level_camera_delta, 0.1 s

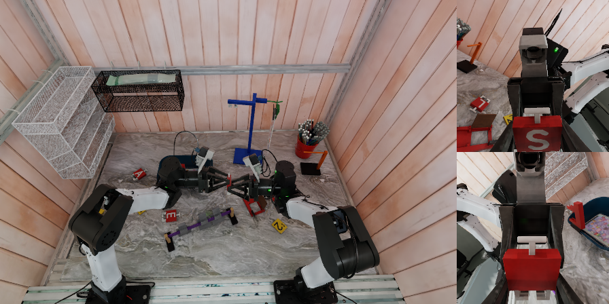R 10 676 405, -100 6 6, 8 62 78, 45. L -7 657 422, 100 -5 -5, -7 -61 -79, 45. Camera 893, 0 77 64, 100 0 0

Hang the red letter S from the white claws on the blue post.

R500500500500500500517 L500500500500500500495
